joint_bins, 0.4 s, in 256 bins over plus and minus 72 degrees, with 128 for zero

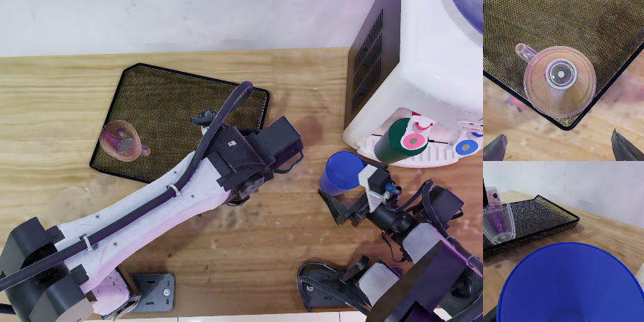R joints -45 74 10 -12 -78 -75, 211 -208 67, 73 66 -20, 67 -74 -2, 92. L joints -55 93 74 -69 -15 -76, 206 14 120, 24 11 -96, 37 -93 -1, 91. Camera 32 -7 808, 28 -1 -96, -3 -100 0

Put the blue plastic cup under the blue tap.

128 128 128 128 128 129 244 128 128 128 128 128 128 254
